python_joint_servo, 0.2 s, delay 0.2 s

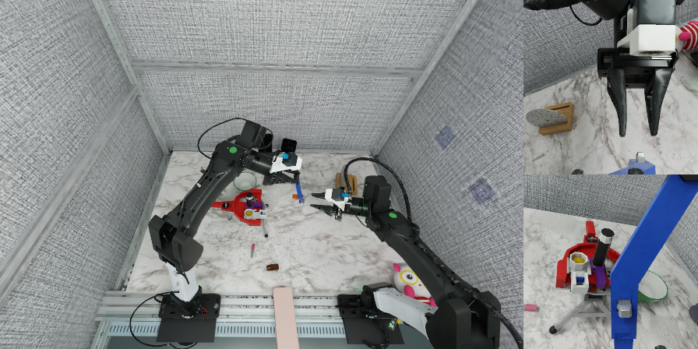R joints 10 65 46 -9 -59 -43, 274 -110 265, 30 92 -25, 92 -22 31, 30. L joints -30 104 113 -56 57 62, 301 -34 357, -9 -91 -41, -92 23 -31, 25. Camera -100 82 882, 62 -2 -79, 0 -100 2
right.servo_j([0.174, 1.139, 0.805, -0.157, -1.032, -0.756])
right.gripper.move(0.030)
left.servo_j([-0.521, 1.821, 1.978, -0.984, 0.988, 1.077])
left.gripper.move(0.025)

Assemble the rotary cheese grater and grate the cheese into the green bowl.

right.servo_j([0.150, 1.081, 0.774, -0.191, -1.038, -0.761])
left.servo_j([-0.511, 1.831, 2.026, -1.047, 0.966, 1.079])
left.gripper.move(0.000)
